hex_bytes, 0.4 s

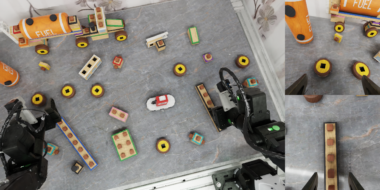R 267 704 148, -19 87 46, 93 0 37, 51. L -356 679 147, -23 44 87, 95 -11 30, 93. Camera 759, 0 96 27, 100 0 0

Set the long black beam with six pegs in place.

7F47FF841800800800745800800800800800800000
